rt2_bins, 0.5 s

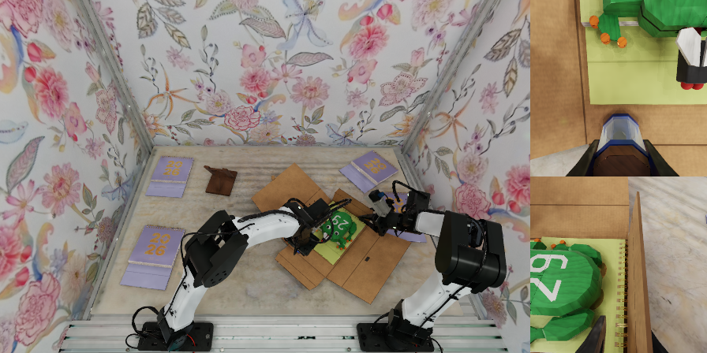R 371 -293 50, 53 61 -59, 74 -67 -2, 26. L 265 -62 40, 18 -16 -97, -70 -72 -1, 36. Camera -136 65 878, 64 -1 -77, 0 -100 1

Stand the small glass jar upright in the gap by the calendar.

0 128 128 128 128 128 128 184 128 128 128 128 128 128 163
